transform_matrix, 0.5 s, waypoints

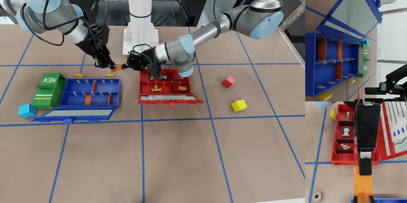R 375 -143 205, 0 42 -91, 100 -1 0, 21. L 381 -81 201, 0 -90 -43, -1 -43 90, 3. Camera 803 7 704, -41 7 -91, 5 100 5
right matrix: 0.013 1.000 0.001 0.375 0.908 -0.012 0.419 -0.143 0.419 -0.005 -0.908 0.205; gripper: 0.021
left matrix: 1.000 -0.010 -0.003 0.381 -0.007 -0.427 -0.904 -0.081 0.008 0.904 -0.427 0.201; gripper: 0.003

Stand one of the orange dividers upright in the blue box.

right matrix: 0.011 1.000 -0.001 0.375 0.909 -0.010 0.416 -0.137 0.416 -0.006 -0.909 0.213; gripper: 0.020
left matrix: 1.000 -0.007 -0.010 0.381 -0.012 -0.425 -0.905 -0.082 0.002 0.905 -0.425 0.201; gripper: 0.000
